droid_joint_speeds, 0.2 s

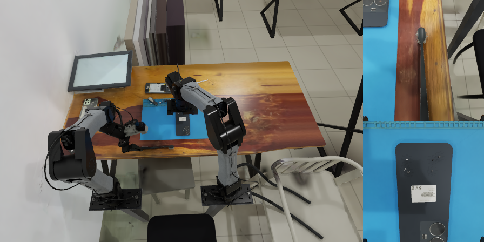R joints 27 110 86 -55 6 27, 368 -61 91, 21 -1 -98, -1 -100 0, 91. L joints 3 88 50 -58 43 97, 229 127 91, -3 -69 -73, -100 3 1, 91. Camera -168 -43 890, 52 -1 -85, -4 -100 -1

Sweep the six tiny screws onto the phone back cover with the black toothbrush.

[0.00, 0.00, -0.01, 0.01, 0.00, 0.00, 0.00, 0.00, -0.02, -0.02, 0.03, 0.01, -0.03, 0.00]
